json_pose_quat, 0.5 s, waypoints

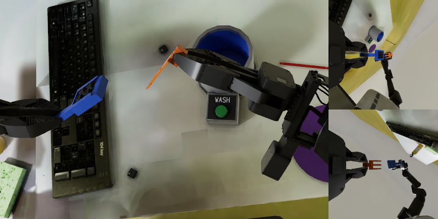R 381 -147 296, 43 86 28, -65 7 76, 16. L 343 87 230, -11 -99 -10, -83 3 56, 15. Camera 117 -222 849, 31 18 -93, -9 -97 -22
{"right": {"position": [0.381, -0.147, 0.296], "rotation": [0.425, -0.058, 0.596, 0.678], "gripper": 0.016}, "left": {"position": [0.343, 0.087, 0.230], "rotation": [0.608, 0.636, -0.382, 0.283], "gripper": 0.015}}

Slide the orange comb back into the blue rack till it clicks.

{"right": {"position": [0.383, -0.091, 0.304], "rotation": [0.566, -0.060, 0.448, 0.690], "gripper": 0.000}, "left": {"position": [0.343, 0.087, 0.231], "gripper": 0.000}}
